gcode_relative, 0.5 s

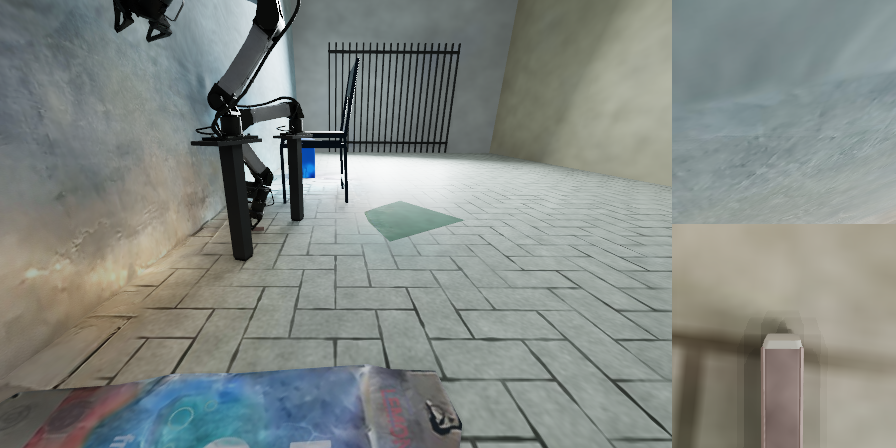R 135 -11 19, 30 14 -95, 43 -90 0, 11. L 270 274 720, 83 0 -55, 0 -100 -1, 92. Camera -600 1002 467, 29 -89 -34, -95 -31 1

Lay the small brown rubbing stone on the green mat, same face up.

T1 G91 G1 X-9.9 Y1.7 Z53.5 A-0.8 B0.6 C3.3 S0.0
